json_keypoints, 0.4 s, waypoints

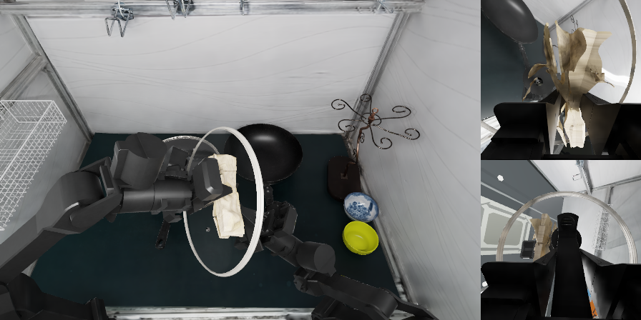R 167 -69 356, 30 77 57, 17 54 -82, 26. L 164 -39 437, 33 -81 -49, -16 -56 82, 19. Camera -136 -66 890, 65 -2 -76, -2 -100 0
{"right": {"points": [131.8, -161.2, 287.5, 163.4, -81.6, 374.6, 171.3, -56.5, 336.5]}, "left": {"points": [124.9, 58.3, 495.7, 160.9, -49.9, 453.3, 167.3, -28.0, 421.2]}}

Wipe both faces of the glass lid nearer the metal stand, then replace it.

{"right": {"points": [132.3, -162.4, 289.4, 165.0, -75.9, 366.5, 168.6, -65.0, 350.2]}, "left": {"points": [122.9, 48.5, 508.2, 159.9, -54.6, 458.2, 163.3, -43.5, 441.9]}}
